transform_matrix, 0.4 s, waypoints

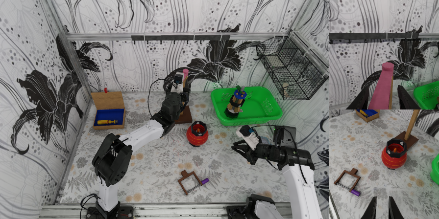R 213 -231 231, 51 62 -60, 77 -64 -1, 20. L 481 -9 352, 96 -25 11, -25 -97 -1, 41. Camera -143 68 919, 63 0 -78, -1 -100 0
right matrix: 0.388 0.769 0.508 0.213 0.454 -0.639 0.621 -0.231 0.802 -0.010 -0.597 0.231; gripper: 0.020
left matrix: -0.106 -0.246 0.963 0.481 0.012 -0.969 -0.246 -0.009 0.994 -0.015 0.106 0.352; gripper: 0.041

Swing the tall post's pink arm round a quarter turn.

right matrix: 0.387 0.769 0.508 0.213 0.453 -0.639 0.622 -0.231 0.803 -0.011 -0.595 0.231; gripper: 0.019
left matrix: -0.137 -0.141 0.981 0.464 0.011 -0.990 -0.141 -0.023 0.991 -0.008 0.137 0.357
